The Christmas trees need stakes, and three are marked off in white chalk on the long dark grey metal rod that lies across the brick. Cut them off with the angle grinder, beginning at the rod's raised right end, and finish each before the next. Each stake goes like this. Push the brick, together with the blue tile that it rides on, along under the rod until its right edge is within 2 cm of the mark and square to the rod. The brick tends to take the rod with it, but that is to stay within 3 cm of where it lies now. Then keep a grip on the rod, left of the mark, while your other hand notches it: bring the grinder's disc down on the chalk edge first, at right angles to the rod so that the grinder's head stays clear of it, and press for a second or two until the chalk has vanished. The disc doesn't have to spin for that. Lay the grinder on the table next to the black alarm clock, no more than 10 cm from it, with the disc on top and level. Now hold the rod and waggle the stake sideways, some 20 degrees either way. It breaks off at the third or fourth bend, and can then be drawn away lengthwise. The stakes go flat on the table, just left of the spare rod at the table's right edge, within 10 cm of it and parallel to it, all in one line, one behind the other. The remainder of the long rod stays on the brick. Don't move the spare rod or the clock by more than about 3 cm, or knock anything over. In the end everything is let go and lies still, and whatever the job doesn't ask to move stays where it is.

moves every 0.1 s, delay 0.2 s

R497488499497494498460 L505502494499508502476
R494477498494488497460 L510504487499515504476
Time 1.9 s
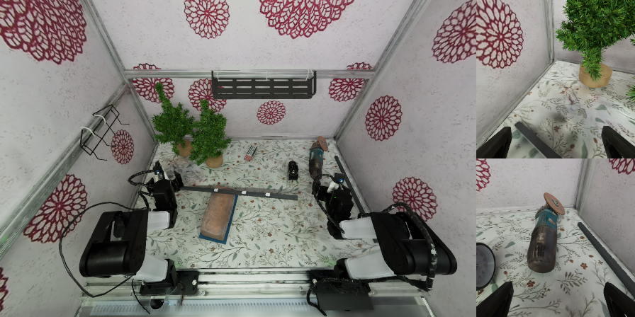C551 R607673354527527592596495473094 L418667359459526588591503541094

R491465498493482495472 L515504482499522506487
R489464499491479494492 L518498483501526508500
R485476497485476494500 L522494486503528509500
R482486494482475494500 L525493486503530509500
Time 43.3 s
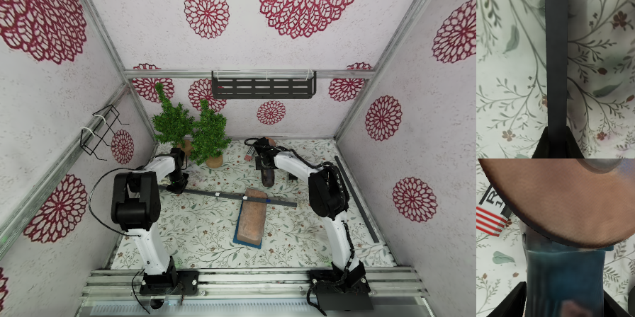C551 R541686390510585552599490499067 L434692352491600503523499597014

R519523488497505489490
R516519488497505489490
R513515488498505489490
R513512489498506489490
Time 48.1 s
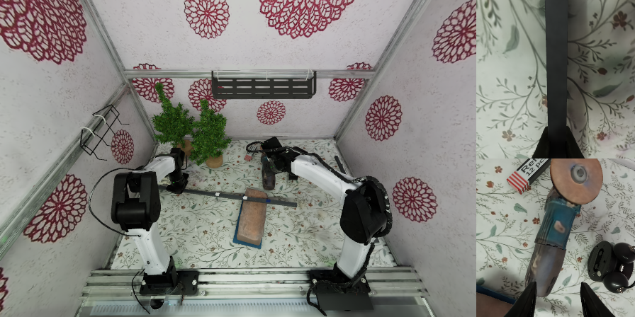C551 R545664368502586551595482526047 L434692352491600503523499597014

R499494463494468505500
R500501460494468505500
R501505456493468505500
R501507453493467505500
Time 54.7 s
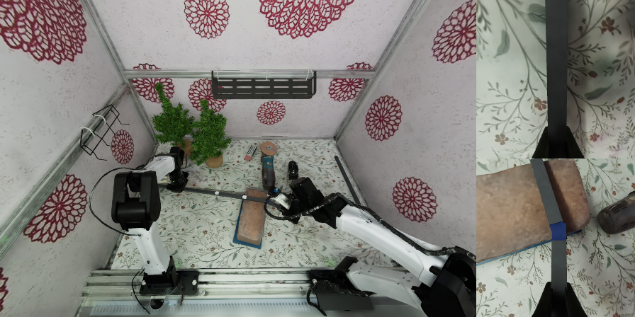C551 R546671322463586534553489584014 L433692354491599505523497597014

R506499510492473503490 L501500496
R507498513491461502490 L501500498
R505498513492452502490 L502500503
R504499513494447502490 L503500507503502499490
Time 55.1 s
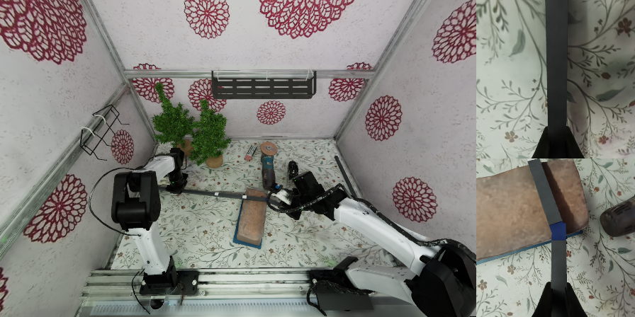C551 R547671325457587524546498589013 L433692351490599501521502598014

R501499511496451503490 L503500509504502499490
R499499509498456503490 L503500509504502499490
R500499504501469503490 L503500509504502499490
R500499499503480502490 L502500508504502499490
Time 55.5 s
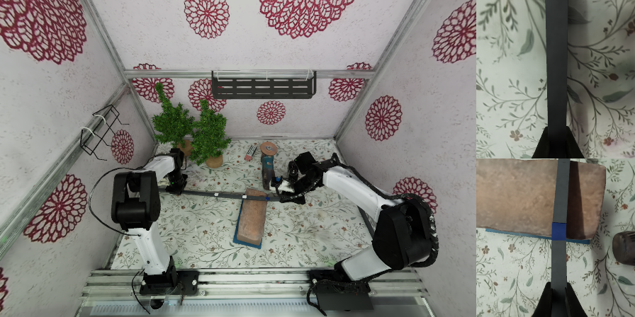C551 R549671331451587494505510599014 L432692350489599499520503598014

R501499491504498501490 L502500507503502499490
R501498487504511500490 L502500506502502499490
R501498480505526499490 L502500504
R499497478505538498490
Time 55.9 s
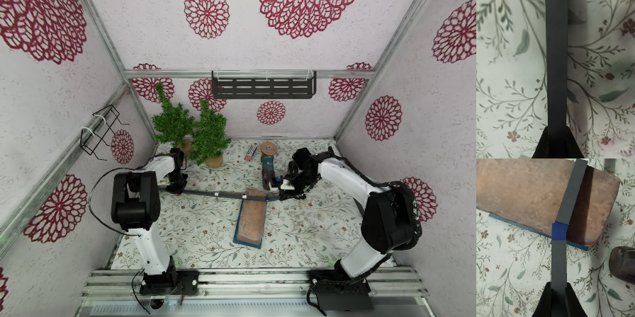C551 R549671333450586489489507599014 L433692352490599502521501598014

R497497479504546498490 L499500494
R495498480503551500490 L498500490496498501490
R494499483501547502490 L498500489495498501490
R493499485500543503490 L499500489495498501490
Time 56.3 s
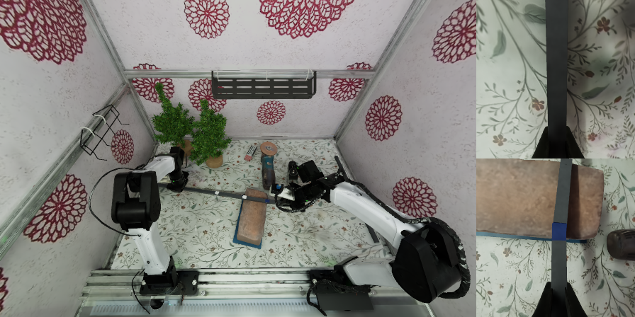C551 R548671326453587516521494598013 L434692355491599507524495597014

R496500490497530503490 L499500490496498500490
R498500495497519504490 L499500492497498500490
R502499501495501504490 L500500495
R506499504494487503490
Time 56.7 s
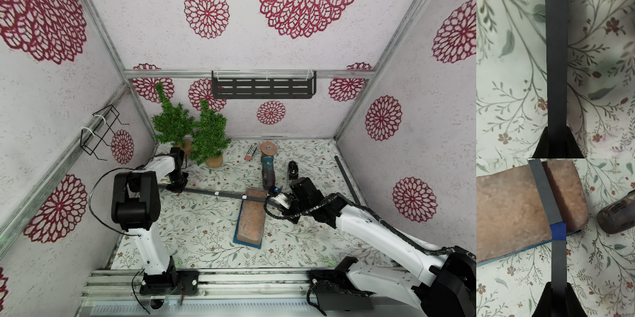C551 R546671322463586535554490583014 L433692353490599504522498597014

R506499509492471503490
R507498512491459502490 L501500503
R504498506495466501490 L502500506
R502498499499476501490 L502500508503502499490
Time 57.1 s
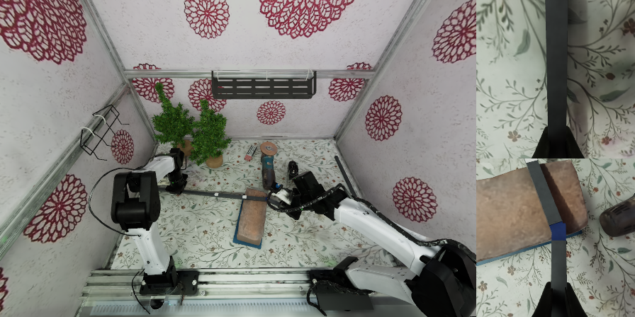C551 R547671325457587524546498589013 L432692351489599500520502598014

R503498496503487500490 L502500508503502499490
R506498495501492499490 L502500508503502499490
R513497492499495499490 L502500507503502499490
R520495490498496500490 L502500507503502499490
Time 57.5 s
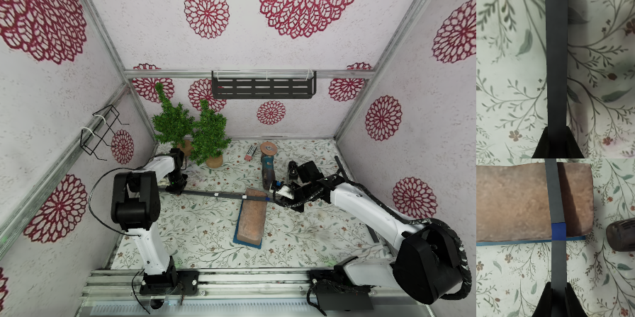C551 R548671327452587514528500596014 L432692351489599500520502598014

R532493486498497500490 L501500505
R543492483498498499490 L499500503
R538493483498499497490 L496500501
R524495484498498497490 L496500500
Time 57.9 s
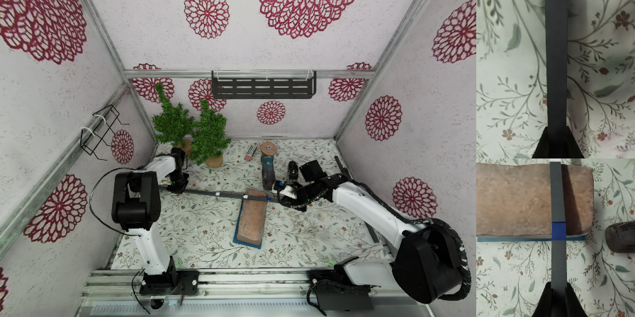C551 R552670328449585513524500597014 L434692352491600503522500598014

R508497485498496498490 L496500499
R502495488499496500490 L496500499
R501494490 L496500499
R501493491 L496500499
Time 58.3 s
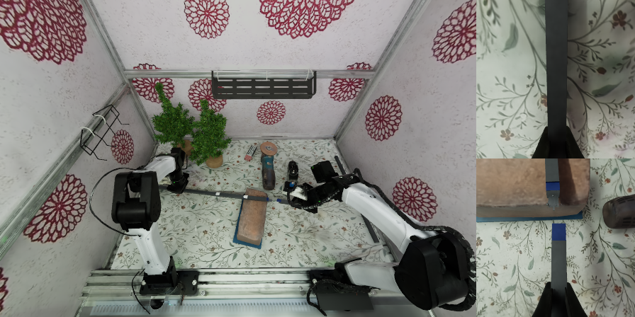C551 R560670326453587512525500597014 L434692353491600503522499598014

R500493492 L497500499
R500494495 L498500499
R499496497 L498500499
R498498499 L498500499
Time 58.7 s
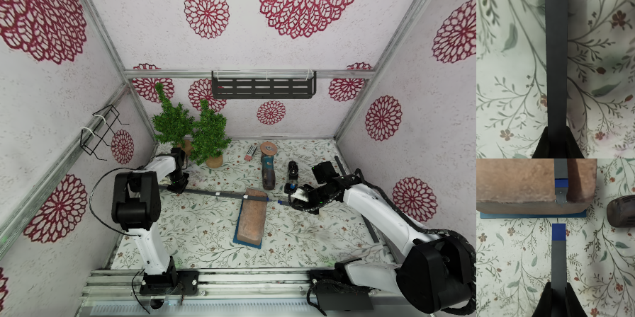C551 R561669324453588511523500597014 L434692353491600503522499597014

R498498500 L498500499
R498499501 L498500499
hold
hold
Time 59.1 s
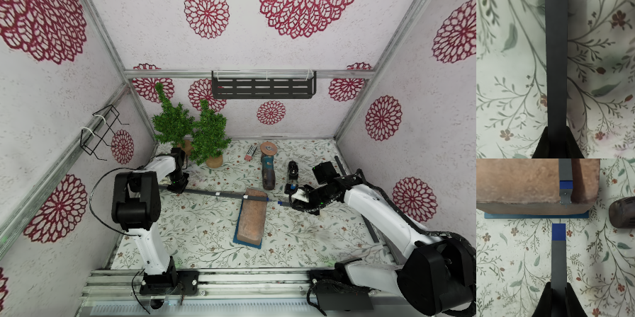C551 R560669323453587510523501597014 L434692353491600503522499597014

hold
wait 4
R515503499501508501490
R529507497501515502490
R529507496501516501490
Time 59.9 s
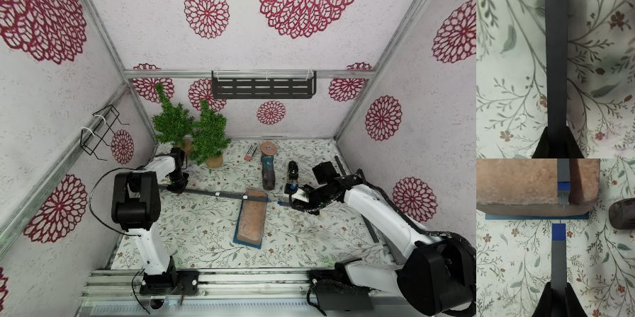C551 R560669323452587511523501597014 L434692353491600504523498597014

R531506496502518501490
R532507497503519502490
R527507498502516501490
R530508498501517501490
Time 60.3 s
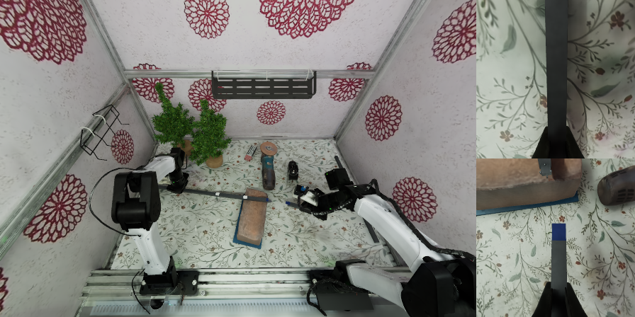C551 R570671321453586520539500592014 L434692353491600504523498597014

R531508499502518502490
R527508497501515501490
R530508496502516501490
R532507497502516502490
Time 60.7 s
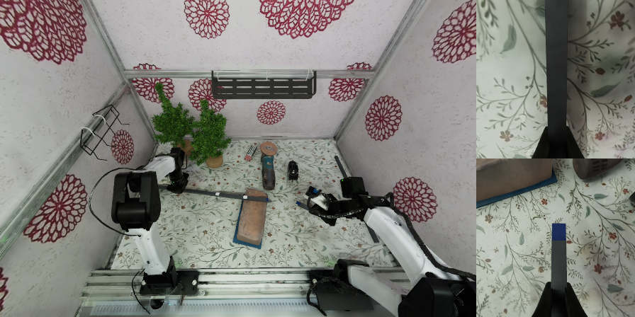C551 R580674319457585531557499582014 L434692353491600504523498597014

R530508496502515502490
R532508496502515501490
R532509496503514501490
R530508496503513501490
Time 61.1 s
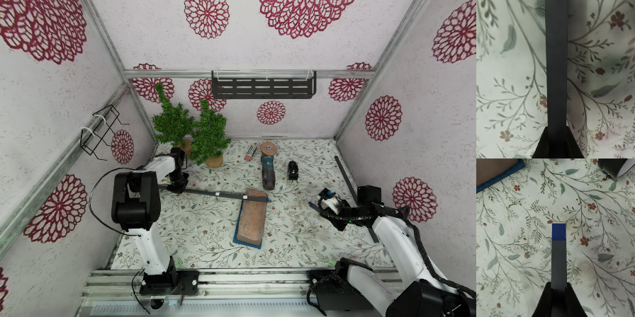C551 R591676317463584540573499569014 L434692353491600504523498597014

R534509495503514501490
R535508495503515501490
R530508496503513501490
R532509496503514501490
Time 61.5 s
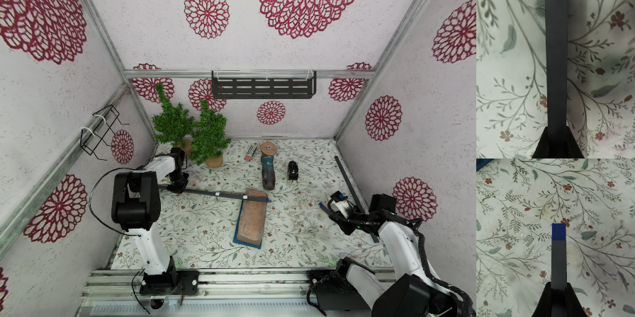C551 R602679315470582548584499554014 L434692353491600504523498597014

R533511496503515502490
R527509497502512502490
R530509496502514501490
R533509497503516501490
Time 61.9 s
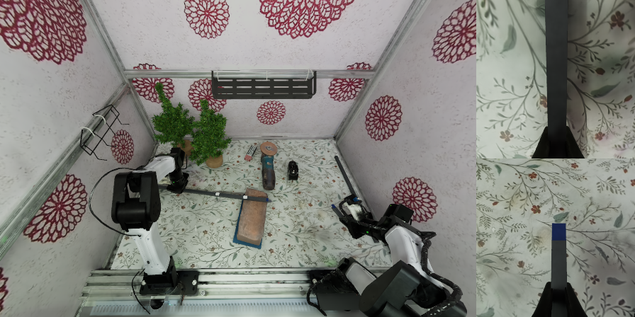C551 R613681313479581555593499536014 L434692353491600504523498597014

R526509497502514501490
R529512497502514502490
R530513498502514502490
R533515496502515502490
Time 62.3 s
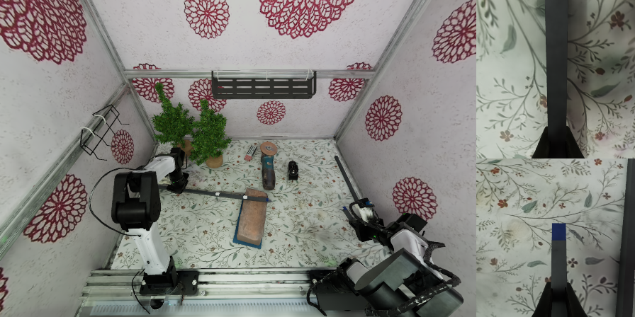C551 R622684312488579560598499521014 L434692353491600504523498597014

R524510497502511501490
R515512500502507500490
R509515502502505500490
R506520501501505501490
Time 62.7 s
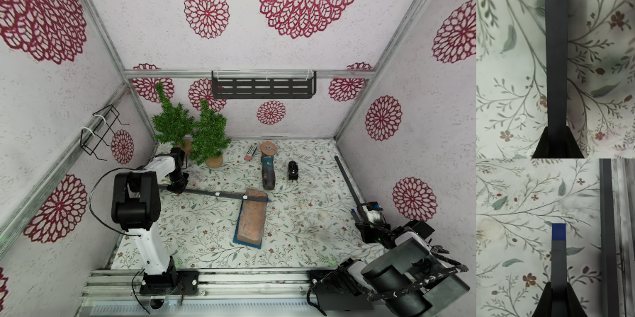C551 R630687310495578562600500508014 L434692353491600504523498597014

R506518500501505501490
R508513501501504500490
R507508501501503499490
R505508501
